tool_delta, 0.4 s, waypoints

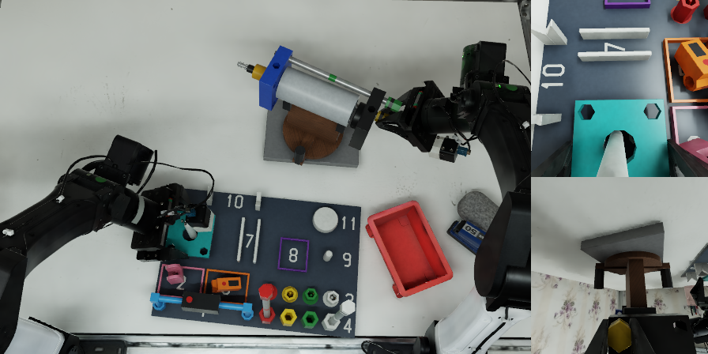R 217 867 425, -65 71 29, -42 -1 -91, 17. L -132 956 244, 59 80 -7, -11 -1 -99, 78. Camera 990, 1 94 34, 100 -1 0

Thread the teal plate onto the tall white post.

R500500500500500500483 L492498512501500501459
